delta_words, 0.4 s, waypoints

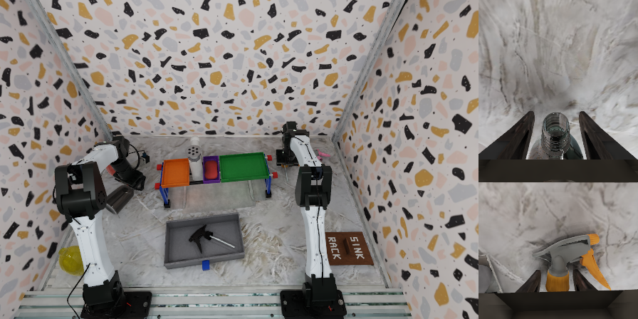R 225 859 693, 0 97 23, 100 0 1, 50. L -432 851 565, 4 100 6, 89 -1 -46, 61. Camera 873, 1 77 64, 100 -1 0

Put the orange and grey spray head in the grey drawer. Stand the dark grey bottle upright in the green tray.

R right 0 tipaway 0 close 50 L right 0 tipaway 0 close 46
